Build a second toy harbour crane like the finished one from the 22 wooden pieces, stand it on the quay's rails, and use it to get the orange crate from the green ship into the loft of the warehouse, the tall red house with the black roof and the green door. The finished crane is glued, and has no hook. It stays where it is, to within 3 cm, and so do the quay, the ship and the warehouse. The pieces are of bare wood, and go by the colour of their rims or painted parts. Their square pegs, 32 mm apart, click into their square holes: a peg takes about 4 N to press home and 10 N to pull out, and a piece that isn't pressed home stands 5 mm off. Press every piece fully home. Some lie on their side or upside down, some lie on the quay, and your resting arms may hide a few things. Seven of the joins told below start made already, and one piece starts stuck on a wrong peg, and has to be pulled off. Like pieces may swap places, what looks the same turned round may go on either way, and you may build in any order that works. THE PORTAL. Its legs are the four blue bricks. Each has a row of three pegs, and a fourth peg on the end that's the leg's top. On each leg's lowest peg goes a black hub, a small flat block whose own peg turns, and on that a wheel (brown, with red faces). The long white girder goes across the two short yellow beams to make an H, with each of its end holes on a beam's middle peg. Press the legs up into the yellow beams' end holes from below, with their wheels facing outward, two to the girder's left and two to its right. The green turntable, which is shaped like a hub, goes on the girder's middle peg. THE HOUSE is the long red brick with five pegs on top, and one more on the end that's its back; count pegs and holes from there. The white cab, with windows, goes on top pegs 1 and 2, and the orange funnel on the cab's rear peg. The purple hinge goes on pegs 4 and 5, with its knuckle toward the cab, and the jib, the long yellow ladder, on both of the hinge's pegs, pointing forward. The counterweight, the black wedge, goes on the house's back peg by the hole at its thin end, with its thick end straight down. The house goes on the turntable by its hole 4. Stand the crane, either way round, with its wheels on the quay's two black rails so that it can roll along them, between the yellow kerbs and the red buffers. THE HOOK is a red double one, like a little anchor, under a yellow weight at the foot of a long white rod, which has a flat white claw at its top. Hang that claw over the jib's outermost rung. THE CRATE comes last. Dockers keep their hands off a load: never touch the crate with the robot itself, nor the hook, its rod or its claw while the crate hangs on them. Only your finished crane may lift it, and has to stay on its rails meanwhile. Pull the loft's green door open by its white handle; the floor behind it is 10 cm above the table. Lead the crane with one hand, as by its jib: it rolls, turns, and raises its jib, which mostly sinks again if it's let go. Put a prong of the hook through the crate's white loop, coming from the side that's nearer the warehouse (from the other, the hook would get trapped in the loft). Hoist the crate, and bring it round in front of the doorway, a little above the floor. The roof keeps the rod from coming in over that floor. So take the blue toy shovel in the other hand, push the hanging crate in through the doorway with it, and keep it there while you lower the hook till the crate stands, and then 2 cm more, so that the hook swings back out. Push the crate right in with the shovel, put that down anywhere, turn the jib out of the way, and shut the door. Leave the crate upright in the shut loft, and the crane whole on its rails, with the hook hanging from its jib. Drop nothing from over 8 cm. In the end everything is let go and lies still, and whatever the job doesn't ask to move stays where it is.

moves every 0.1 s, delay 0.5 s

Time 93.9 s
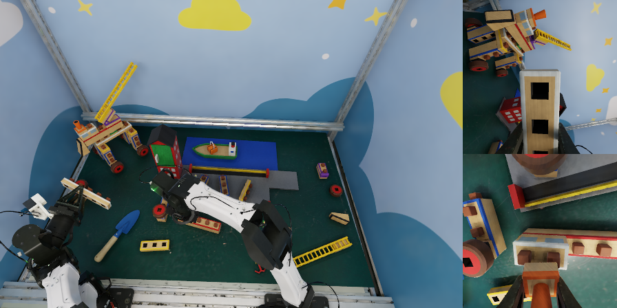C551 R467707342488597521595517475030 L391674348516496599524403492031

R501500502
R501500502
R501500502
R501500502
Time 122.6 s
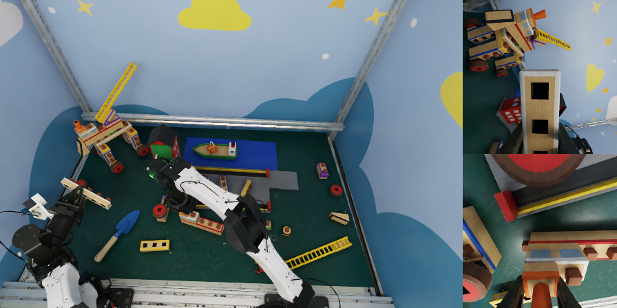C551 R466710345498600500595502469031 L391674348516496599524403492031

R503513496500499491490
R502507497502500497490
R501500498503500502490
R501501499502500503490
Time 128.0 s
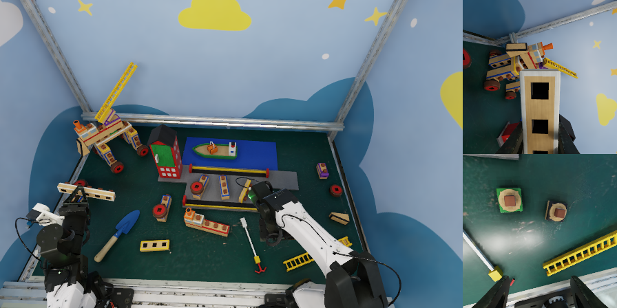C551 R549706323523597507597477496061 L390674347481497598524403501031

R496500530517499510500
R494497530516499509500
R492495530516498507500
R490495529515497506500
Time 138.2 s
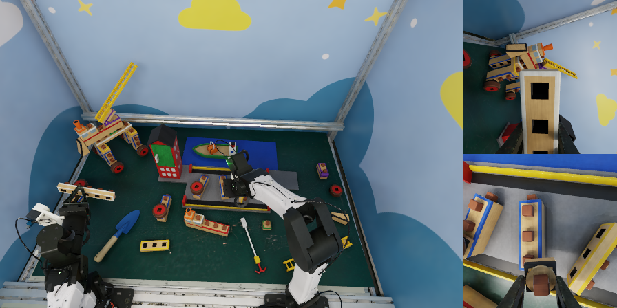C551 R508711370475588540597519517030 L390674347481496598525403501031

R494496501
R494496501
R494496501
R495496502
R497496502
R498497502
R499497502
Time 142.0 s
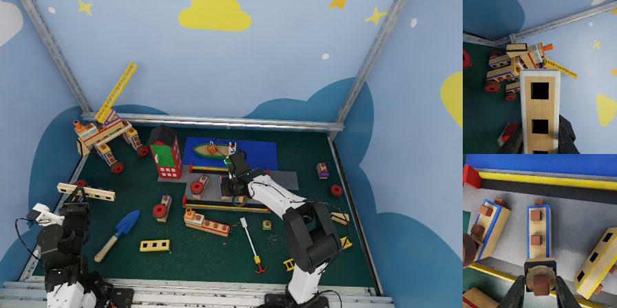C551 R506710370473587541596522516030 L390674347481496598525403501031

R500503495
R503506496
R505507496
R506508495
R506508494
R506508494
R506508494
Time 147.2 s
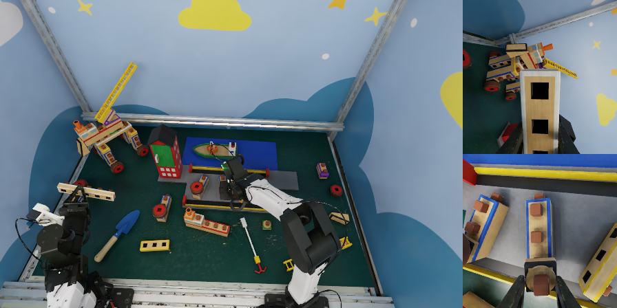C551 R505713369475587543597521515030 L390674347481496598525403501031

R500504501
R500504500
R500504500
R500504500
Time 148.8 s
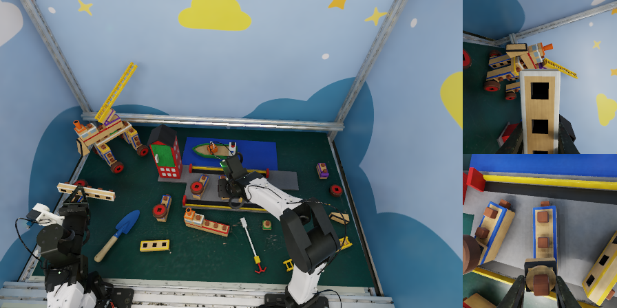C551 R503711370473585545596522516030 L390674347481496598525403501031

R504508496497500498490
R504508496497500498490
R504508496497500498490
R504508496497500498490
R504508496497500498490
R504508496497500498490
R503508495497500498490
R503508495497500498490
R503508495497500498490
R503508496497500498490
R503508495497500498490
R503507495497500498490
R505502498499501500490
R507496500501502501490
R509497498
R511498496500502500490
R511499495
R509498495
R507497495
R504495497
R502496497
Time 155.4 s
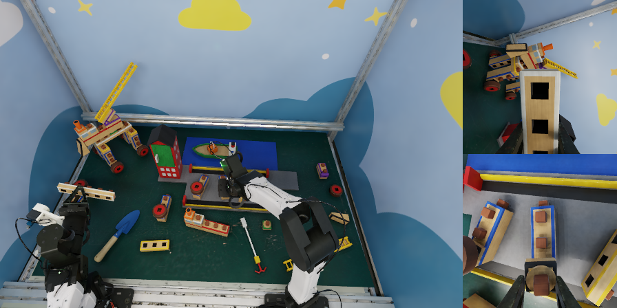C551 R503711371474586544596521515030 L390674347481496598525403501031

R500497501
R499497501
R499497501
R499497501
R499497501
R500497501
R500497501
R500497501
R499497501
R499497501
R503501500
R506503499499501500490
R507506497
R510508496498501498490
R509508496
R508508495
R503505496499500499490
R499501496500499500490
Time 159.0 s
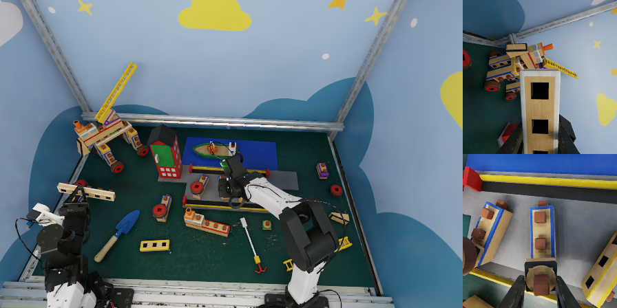C551 R504712371474586544597522515030 L390674347481496598525403501031

R500498499
R500498500
R500498500
R499497497
R498495494500499500490
R498495494
R498495495
R500498496
R502501498
R503503500498501499490
R503503500
R503503500
R502503499
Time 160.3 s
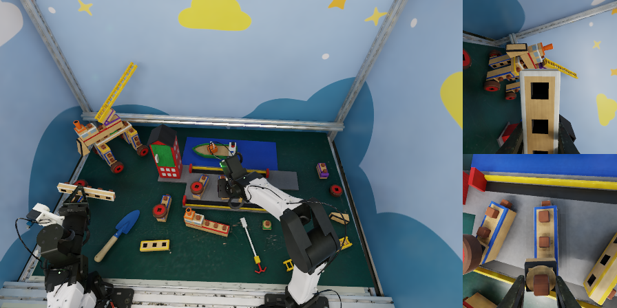C551 R503711370473585545596522516030 L390674347481496598525403501031

R501503499
R501503499
R501503500
R501502500
R501502500
R501502500
R501502500
R500502500
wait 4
R502501503
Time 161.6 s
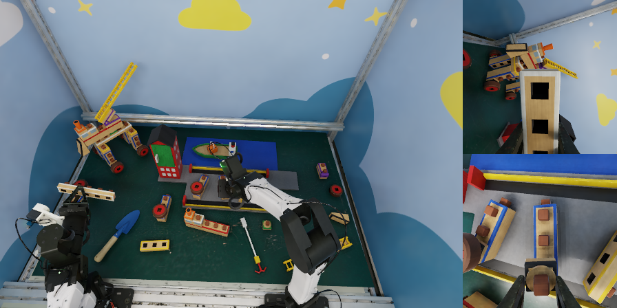C551 R503711370473586544596522516030 L390674347481496598525403501031

R504500505500502500490
R505500506
R505500506
R503500505
R499500502
R497501500500499500490
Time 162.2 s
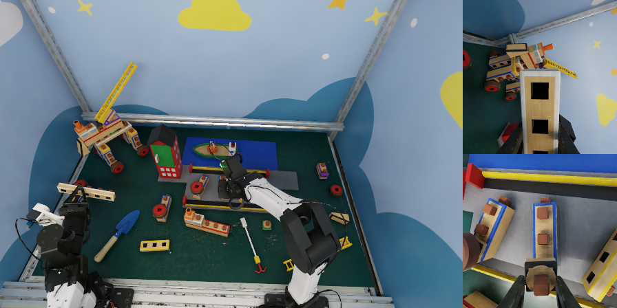C551 R503711370474586544596521516030 L390674347481496598525403501031

R497501500
R498501501
R499501501
R499501501
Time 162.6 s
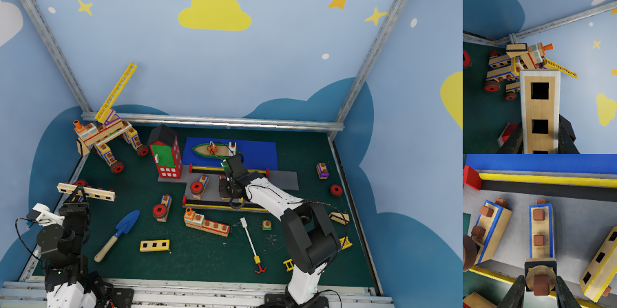C551 R504711370474586544597521515030 L390674347481496598525403501031

R499501501
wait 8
R499499501
R499498501
R499499501
R497498501
R496497501
R496497501
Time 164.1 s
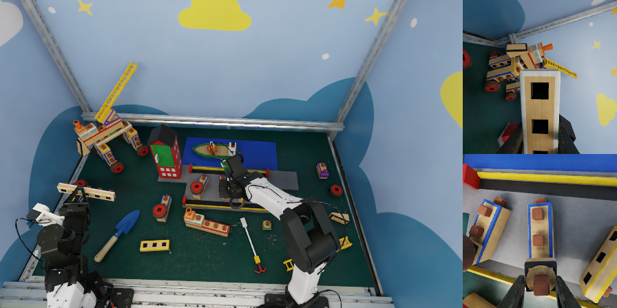C551 R504712370474586544597521514030 L390674347481496598525403501031

R498498499
R501501498
R503503498
R503503498
R503503498
R502503497
R502503497
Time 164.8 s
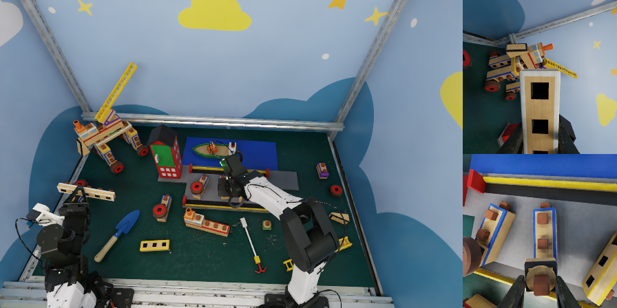C551 R503711371474586544596522515030 L390674347481496598525403501031

R502503497
R502503497
R502503497
R502503497
R502503497
R502503497
R502503497
R502503497
R502503497
R501502498
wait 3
R500502500
R501505500499500499490
R501508500
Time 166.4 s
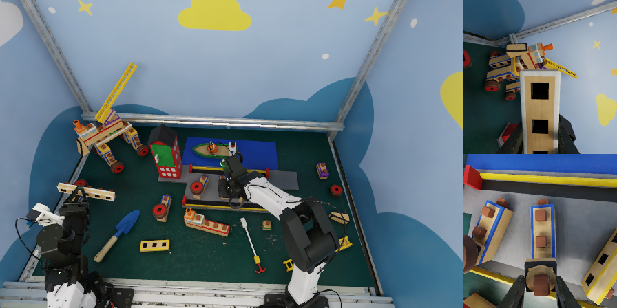C551 R503712370474586544597521515030 L390674347481496598525403501031

R500509500498500499490
R500509500
R499507500
R500505500
R500505500
R500505501
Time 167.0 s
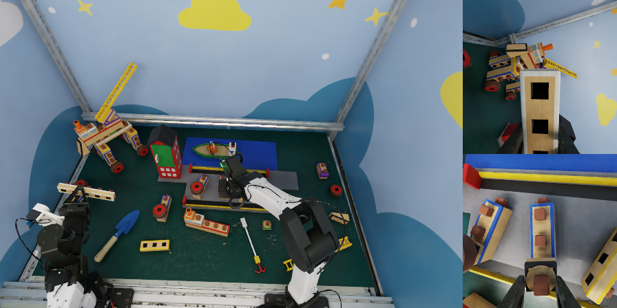C551 R504712370474586543597521515030 L390674347481496598525403501031

R500505500
R500505500
R500505500
R500505500
R500505500
R500505500
R500505500
R500504500
R500504500
R500504500
R500503500
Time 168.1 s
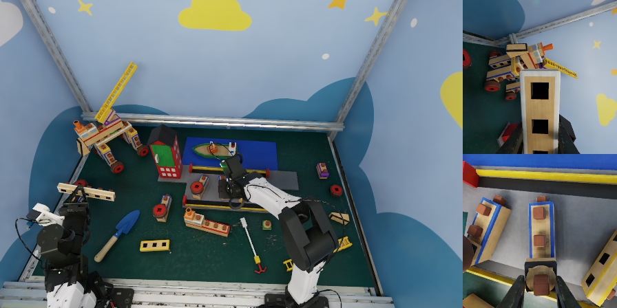C551 R504713370475587543597521515030 L390674347481496598525403501031

R500504500
R500503500
R500503500
R500503500
R500503500
R500503500
R499505499500499500490
R499506499500498501490
R500508498497498497490
R501509497494498492490
R501510497491498488490
R503511496489499486490
R505511492488499484490
R507512490488499483490
R508512490488499483490
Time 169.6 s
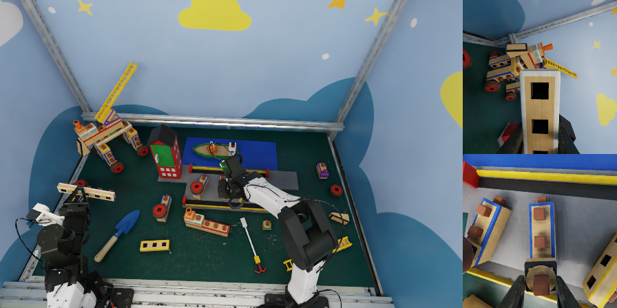C551 R503713371475587542597521515030 L390674347481496598525403501031

R508511490488499483490
R509513488489499487490
R510515486490500490490
R513519481490500492490
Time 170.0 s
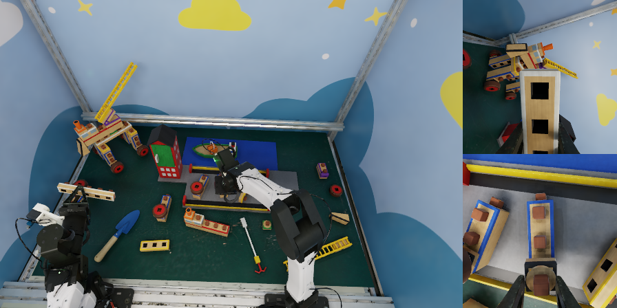C551 R502713373483592536598513514030 L390674347481496598525403501031

R515524477488500491490
R518530471488499490490
R521537465487499489490
R522536466485500491490
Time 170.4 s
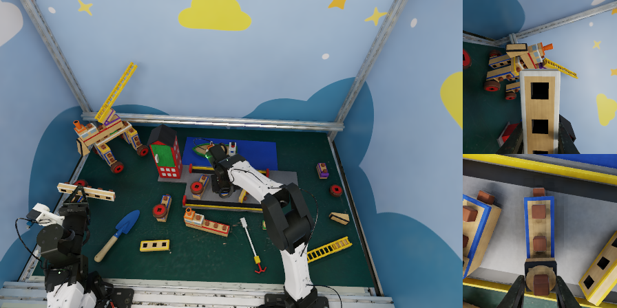C551 R501714373493596528599503514030 L390674347481496598525403501031

R522535468482500493490
R521534471480500492490
R518533472478500491490
R513523479483500490490
R509513485489499489490
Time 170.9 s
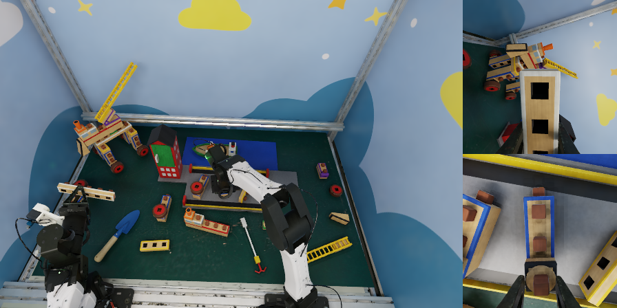C551 R501715373493595530599502515030 L390674347481496598525403501031

R508505489494500492490
R506498493498500495490
R507497493502500498490
R508495492506500501490
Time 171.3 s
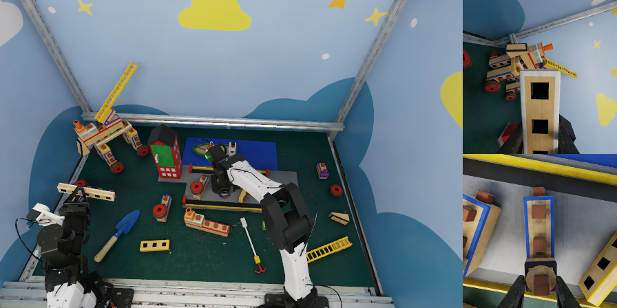C551 R501715373493596528599503515030 L390674347481496598525403501031

R508496493503500500490
R507496494499501499490
R507496494496501498490
R506496494497500498490
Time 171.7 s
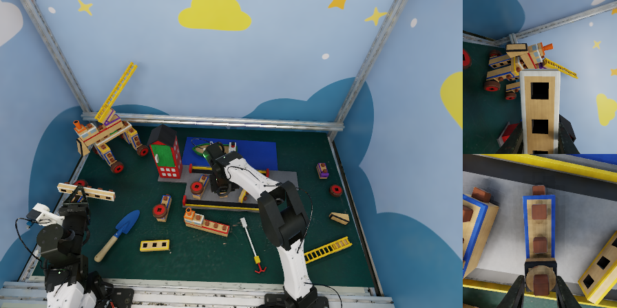C551 R501715373496597525599500515030 L390674347481496598525403501031

R505496494497500498490
R505496494497500498490
R505496494497500498490
R505496494497500498490
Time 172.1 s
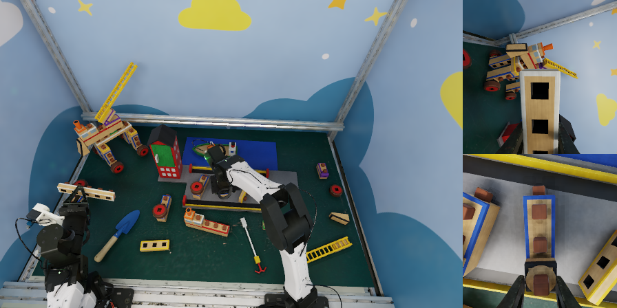C551 R501715372495596529599501515030 L390674347481496598525403501031

R505496494497500498490
R505496494
R505496494
R505496494
R505496494
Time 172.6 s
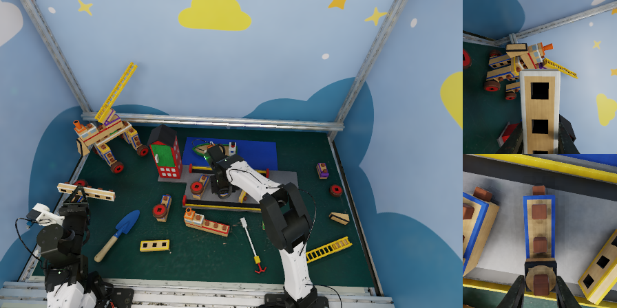C551 R501715372495596528599500515030 L390674347481496598525403501031

R504496495
R502496498
R501496499
R501496499
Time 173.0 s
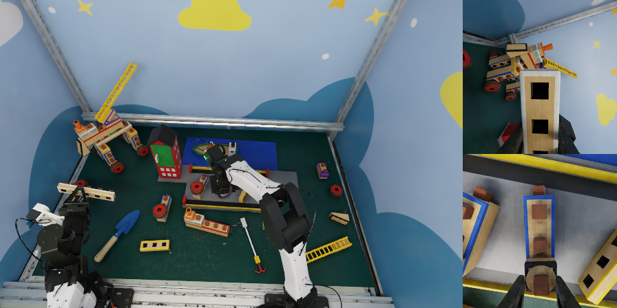C551 R501715372495596528599500515030 L390674347481496598525403501031

R500496500
R500496500
R500496500
R500496500
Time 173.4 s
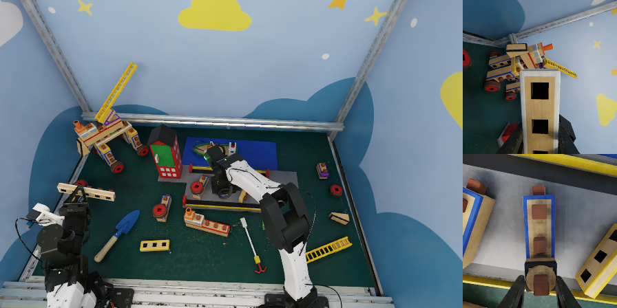C551 R502715371497597525599499515030 L390674347481496598525403501031

R500497500
R500497500
R500497500
R500496501
R500499500
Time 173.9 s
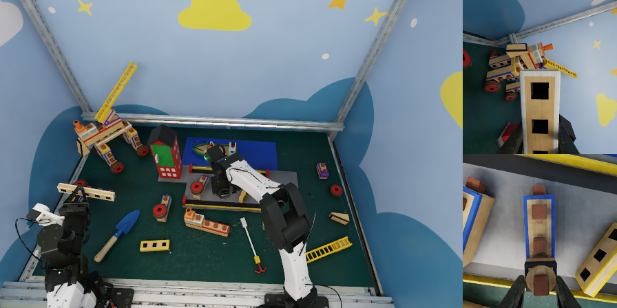C551 R503715371497597525599499515030 L390674347481496598525403501031

R500501500
R500501500501501501528
R501501500501501501528
R500501500501501501524
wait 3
R501488497
R501474494
R515469496501495499525
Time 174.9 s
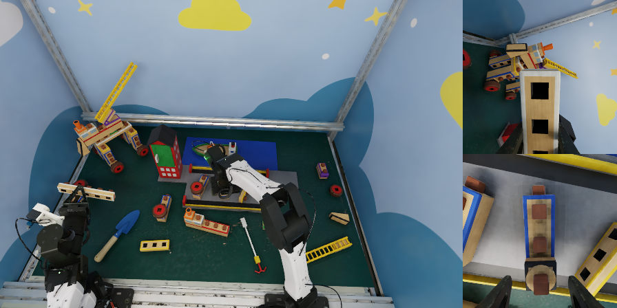C551 R503715370498597524599499515057 L390674347481496598525403501031

R527465500503490497525
R531465506505488497512
R538471508504485495500
R542481505502482492500
R542489503501481490500
R544490503500481490500
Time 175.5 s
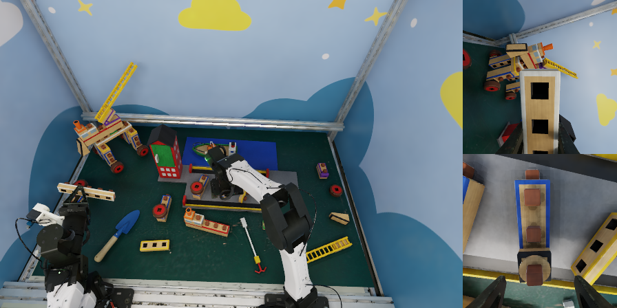C551 R505714368500598521599497517075 L390674347481496598525403501031

R545488505501480490500
R545486506501480490500
R546487506501480490500
R546488505500480490500
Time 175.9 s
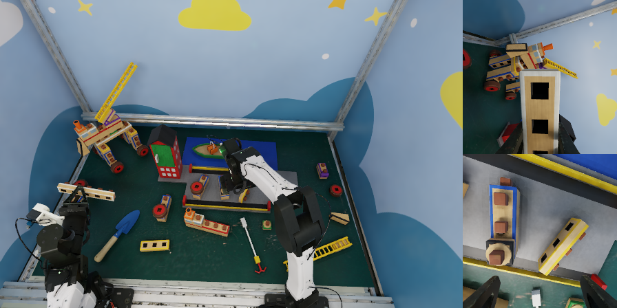C551 R517708370501598522596493528082 L390674347481496598525403501031

R546490505499479490500
R547490505498479490500
R547491505498479490500
R547491505497479490500
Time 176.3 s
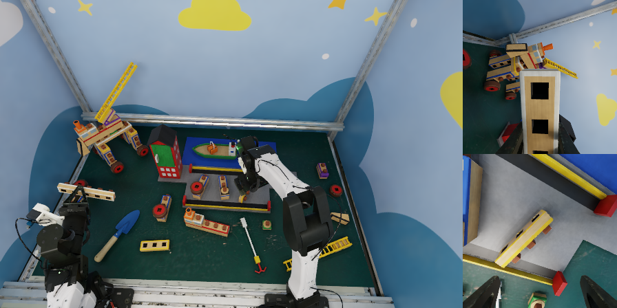C551 R531708372506598519589486543082 L390674347481496598525403501031

R531491503498484493500
R531492504498484493500
R534492506497483493500
R541493508496481492500
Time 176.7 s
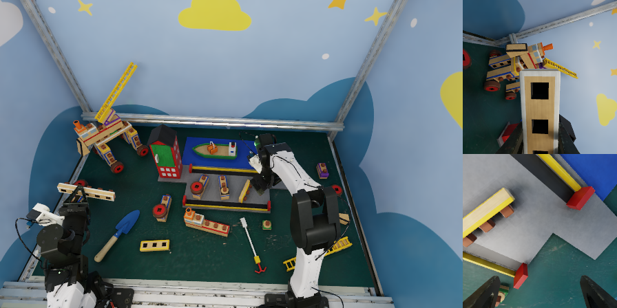C551 R546708373511598517580481557082 L390674347481496598525403501031

R534493508497486494500
R533496509496485494500
R534499508494483494500
R540500509493482493500
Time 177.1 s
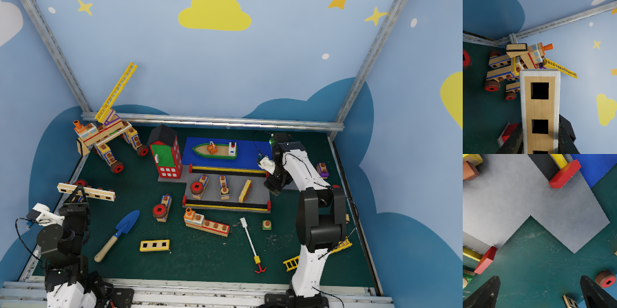C551 R558707374514598514570480569082 L390674347481496598525403501031

R547500509492481493500
R548500508492480493500
R545500508492480494500
R544501507491479494500
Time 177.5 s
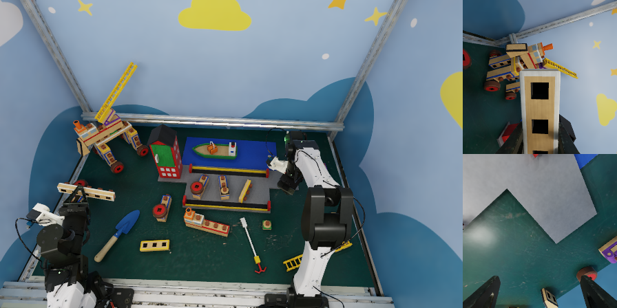C551 R569707375517598512560480577082 L390674347481496598525403501031

R544501507490479495500
R543502506490479495500
R542503504489479496500
R539504502489480496500
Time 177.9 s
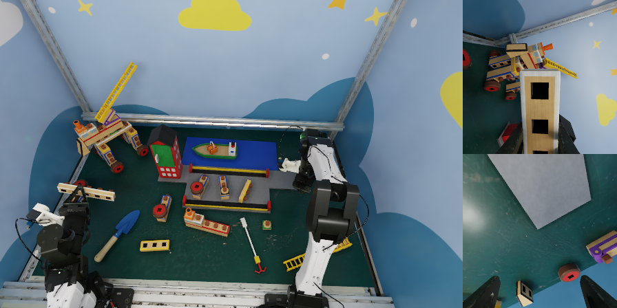C551 R582708377519598509549483585082 L390674347481496598525403501031

R534504502490482497500
R529503500491484497500
R518501499493488498500
R514503499495491498500
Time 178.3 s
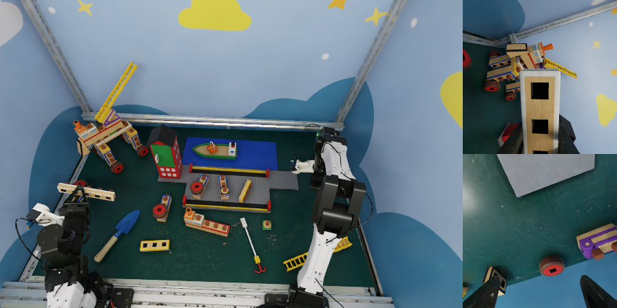C551 R596709380521598505534488593082 L390674347481496598525403501031

R511504499496493498500
R512506499496494498500
R513507499496495498500
R513506500497496498500
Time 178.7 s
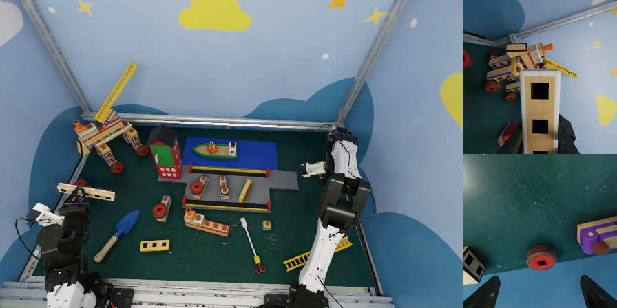C551 R608711381522597500518496598082 L390674347481496598525403501031

R512504501498496498500
R512503502498496498500
R511503503499496498500
R510502503499497498500
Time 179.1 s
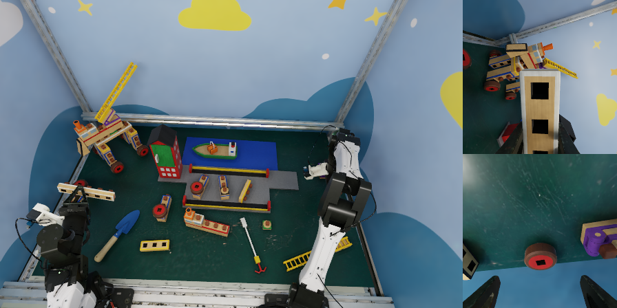C551 R610713381522597499512499599082 L390674347481496598525403501031

R507501502
R506500502
R505499502
R505498501
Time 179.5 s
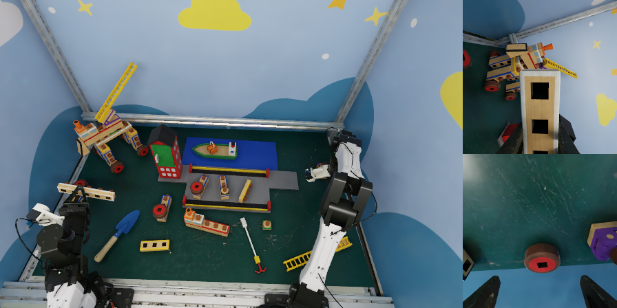C551 R613715381522597497509501600082 L390674347481496598525403501031

R505498501
R505498502
R505498501
R505498501
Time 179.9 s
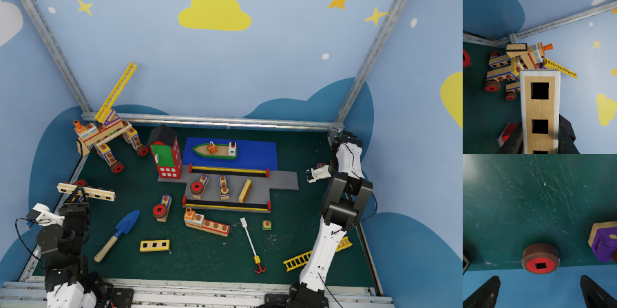C551 R613716381522597497508501600082 L390674347481496598525403501031

R505498501
R505499501
R505499501
R505499501
R509505500
R513512499500499497500
R513512499500499497500
R511516497
R508516497
R506516497
R506516497
R506516497
R505516497
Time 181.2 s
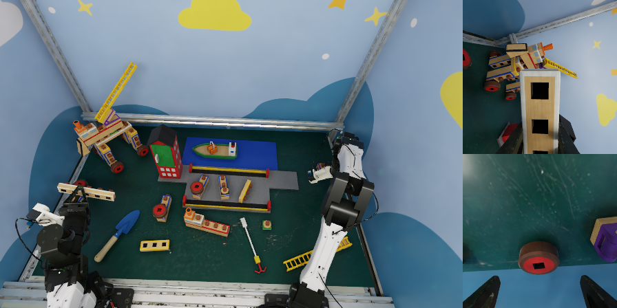C551 R616718381524597498508500600082 L390674347481496598525403501031

R503513496
R503513496
R504513495
R504513495
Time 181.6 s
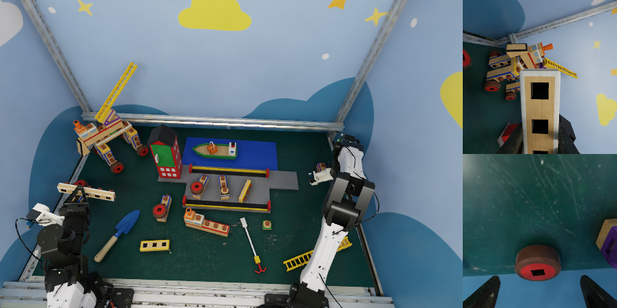C551 R618721381524597499507499600082 L390674347481496598525403501031

R503511495498500500460
R502509495498500500460
R501507496498499499460
R501507496498499500460
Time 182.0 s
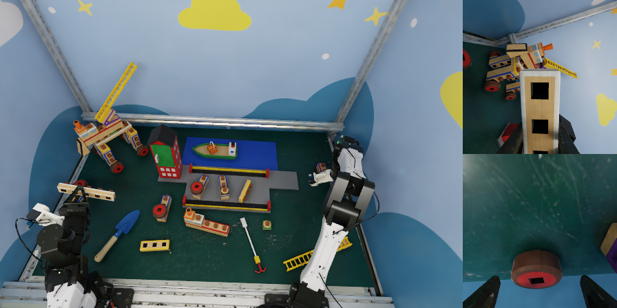C551 R618723382524597499507499600082 L390674347481496598525403501031

R501507496498499500460
R501507496498499500460
R501507496
R501507495
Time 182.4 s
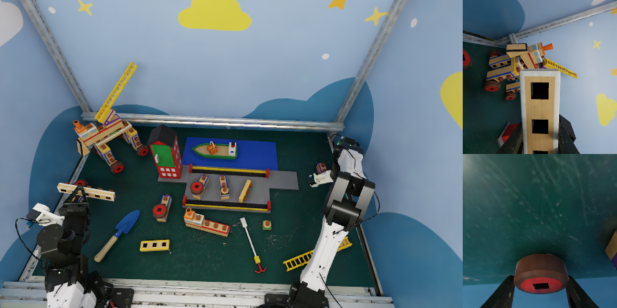C551 R619724381525597499507499600051 L390674347481496598525403501031

R501507496
R501507496
R501507496
R501507496
R501507496
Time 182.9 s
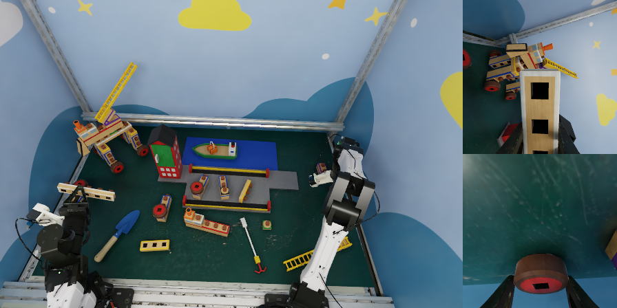C551 R619724381525597499507499600051 L390674347481496598525403501031

R501507496
R501507496
R501507496
R501507496
R501507496
R501507496
R500494496499501500490
R499482495
R490478495502509501490
R482473495506515502490
R474470496510522503490
R467468496512525505490
R464466500514526505490
R463467502515527506490
R464470501515528507490
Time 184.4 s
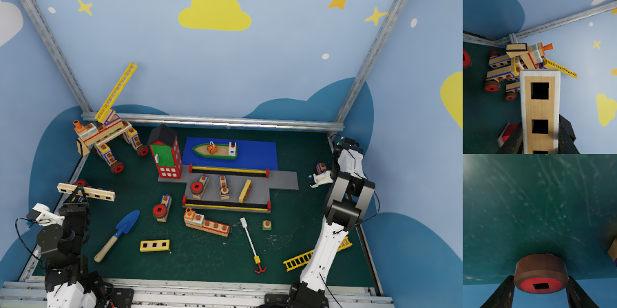C551 R618724381524597498509500600051 L390674347481496598525403501031

R465472501515529507490
R465472503516529508490
R465472504516529508490
R464472505516529508490
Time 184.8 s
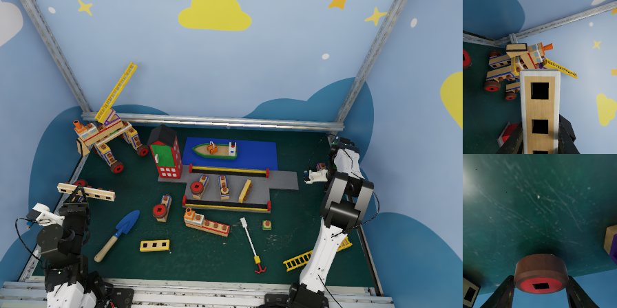C551 R612722378522598499527496596051 L390674347481496598525403501031

R464473506515529509490
R463474506514529510490
R463474505514529511490
R463474504513529511490
